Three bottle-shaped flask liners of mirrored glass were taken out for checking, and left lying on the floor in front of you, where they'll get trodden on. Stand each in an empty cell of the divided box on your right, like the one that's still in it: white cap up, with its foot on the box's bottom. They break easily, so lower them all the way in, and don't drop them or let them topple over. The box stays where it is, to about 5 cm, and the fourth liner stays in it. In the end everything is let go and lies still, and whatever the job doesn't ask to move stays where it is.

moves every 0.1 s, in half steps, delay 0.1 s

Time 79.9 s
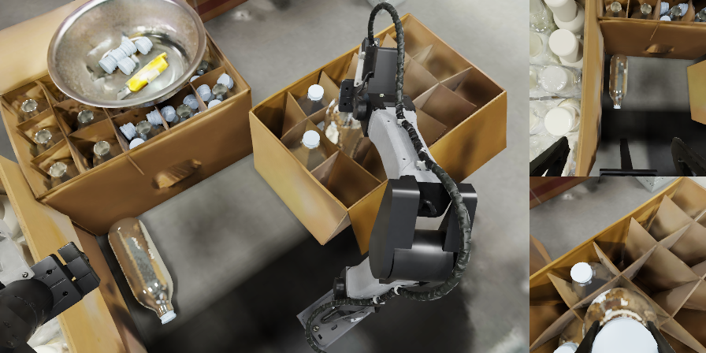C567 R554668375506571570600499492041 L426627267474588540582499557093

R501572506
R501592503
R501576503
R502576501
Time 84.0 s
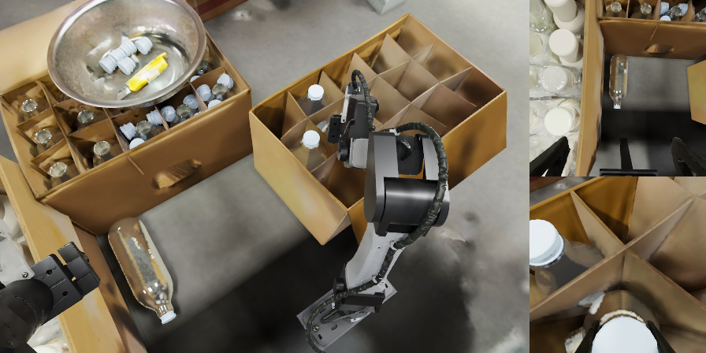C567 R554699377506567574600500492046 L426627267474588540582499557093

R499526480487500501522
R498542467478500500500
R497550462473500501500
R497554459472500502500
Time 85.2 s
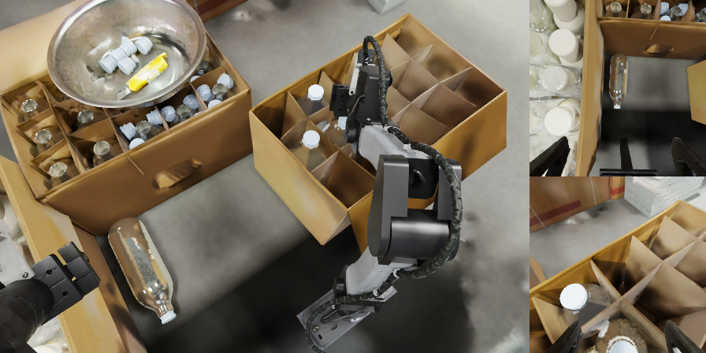C567 R554675383507556583600500492073 L426627267474588540582499557093

R494538438457500502500
R494564438457500502500
R495566441460500501500
R496558446464500502500
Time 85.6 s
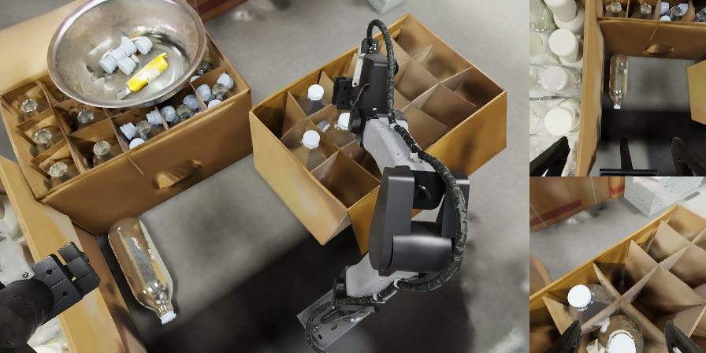C567 R554668382507558581600500492073 L426627267474588540582499557093

R495554451467500502500
R497552452467500502500
R497552452467500502500
R497552452467500502500
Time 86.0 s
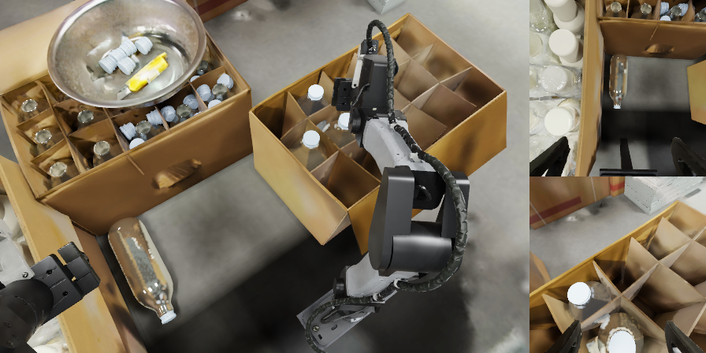C567 R554669382507559580600500492073 L426627267474588540582499557093

R496550453469500503500
R496550453470500501500
R498548454470500501500
R498548454470500501500
R498548454470500501500
R498548454470500501500
R496548453470500501500
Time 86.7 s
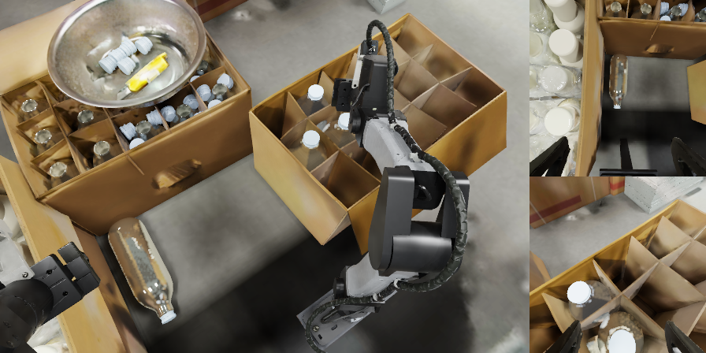C567 R554669381507560580600500492073 L426627267474588540582499557093

R498546454470500501500
R497542459473500501500
R497538462474500502500
R496536463477500501500
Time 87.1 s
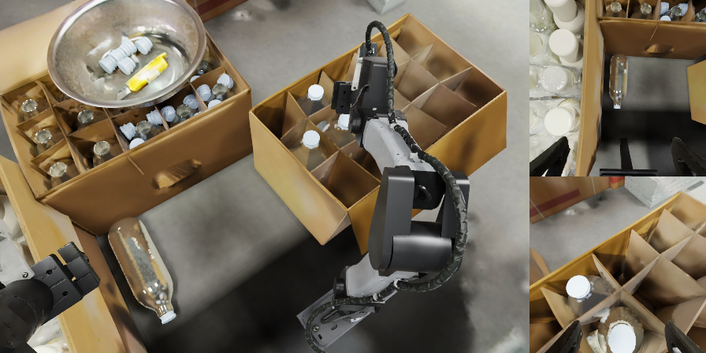C567 R554671380507563578600500492073 L426627267474588540582499557093

R497534466477500501500
R497532466477500501500
R497534466477500501500
R497532466480498501500
R497530466480498501500
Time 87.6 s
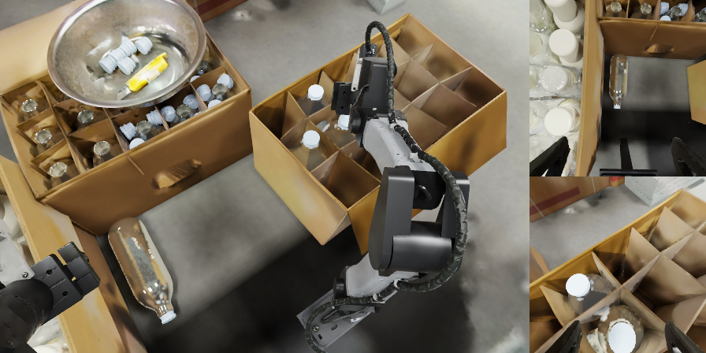C567 R554671380507563577600500492073 L426627267474588540582499557093

R497532466480500501500
R498532467480500501500
R498532467480500501500
R497532466480500501500
R498532467480500501500
R497532466480500501500
R497532466480500501500
R497532466480500501500
R497532466480500501500
R497532466480500501500
R500500500500500500500
R500500500
hold
R499506497
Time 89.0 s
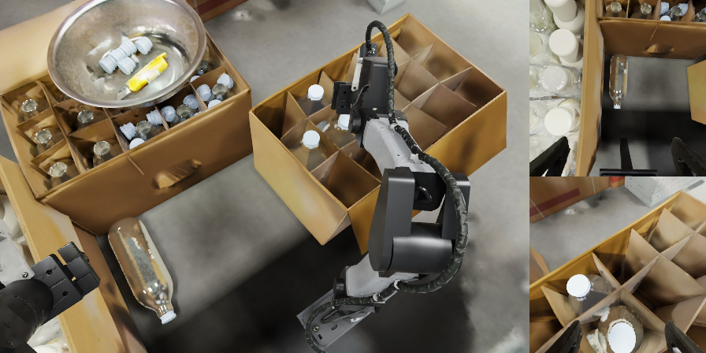C567 R554670380507563578600500492073 L426627267474588540582499557093

R500510493
R499522484487500501500
R496538471479500502500
R496546463474500502500
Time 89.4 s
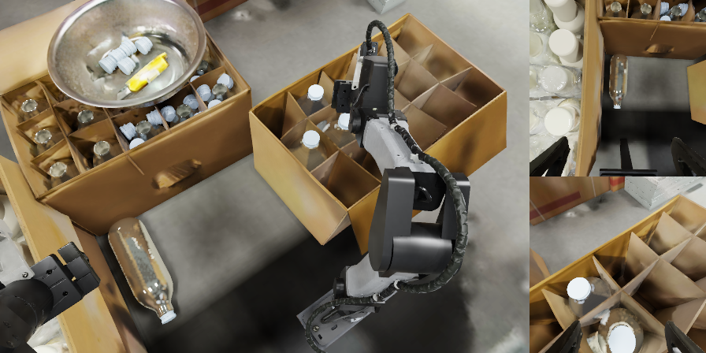C567 R554670380507562578600500492073 L426627267474588540582499557093

R497542466477498501500
R498534472482498502500
R497528476484500501500
R498524479487500501500
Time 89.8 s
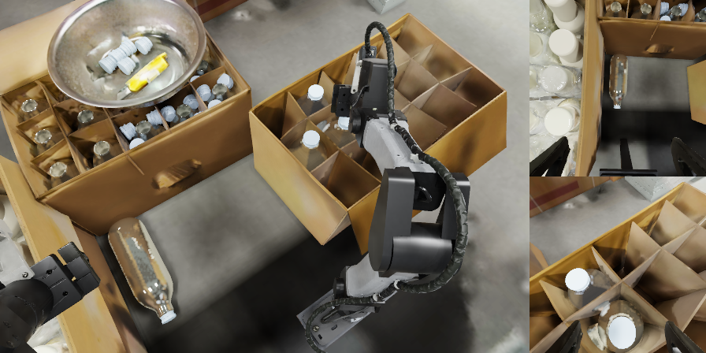C567 R554672378506566575600500492073 L426627267474588540582499557093

R499522480487500501500
R498522482487500501500
R498522482487500501500
R497520483489500502500
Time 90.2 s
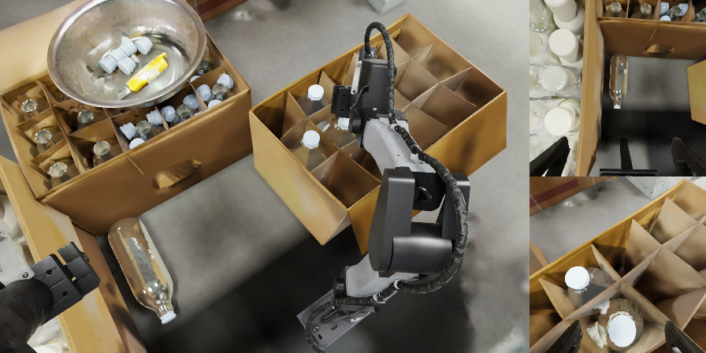C567 R554673378506566574600500492073 L426627267474588540582499557093

R499520484490500500500
R499518484490500500500
R499520484490498500500
R499520484490500500500
R499520484490500500500
R499520484490500500500
R499518484490500500500
R499518484490500500500
R497518486490500500500
R497516486492500502500
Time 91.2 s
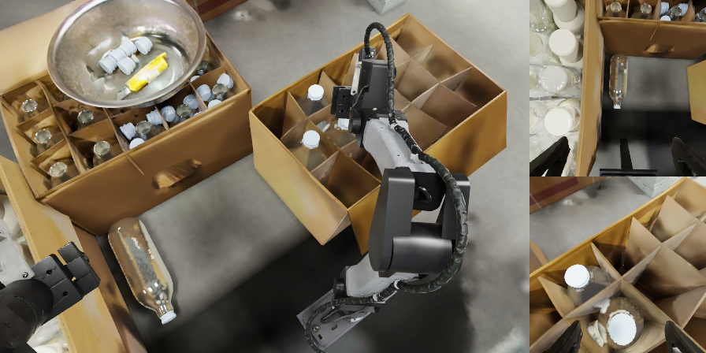C567 R554673377506567574600500492073 L426627267474588540582499557093

R497516486492500502500
R499516487492500502500
R499514487493500500500
R498514489493498500500
R499514487493500500500
R498514489492500502500
R498514489492500502500
R498514489493500500500
R498512489493500500500
R498512489493500500500
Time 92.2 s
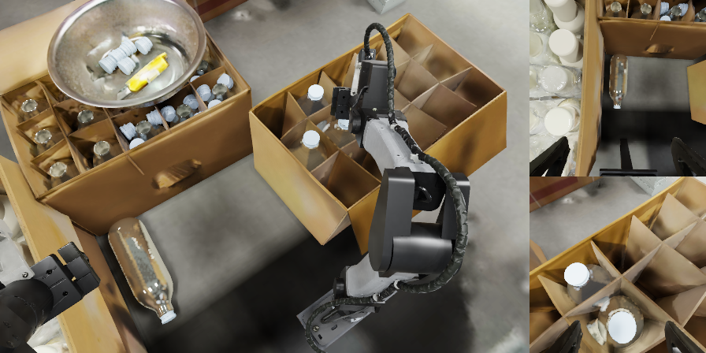C567 R554674377506568573600500492073 L426627267474588540582499557093

R500512490493500500500
R500512490493500500500
R498512489493500500500
R498512489493500500500
R498512489493500500500
R472512473493486500500
R445512460493472500500
R442510457494470501500
R424508459494462501500
R418508457496458502500
